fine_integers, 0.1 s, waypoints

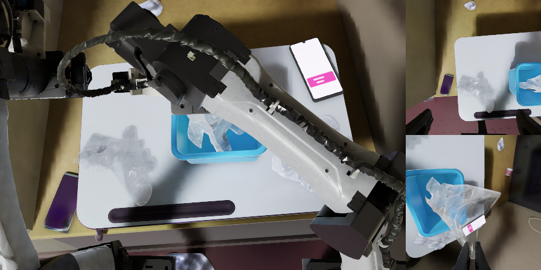R 292 58 286, 50 3 -87, 87 3 50, 8. L 284 277 313, 48 0 -88, 1 -100 1, 93. Camera -37 -19 862, 37 10 -92, 3 -99 -10
29192,5800,28609,18957,19696,5341,818,28416,27680,31304,30391,268,7680,9320

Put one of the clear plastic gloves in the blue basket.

31318,5869,23343,19743,20979,3360,0,28411,27677,31308,30389,268,7680,9320
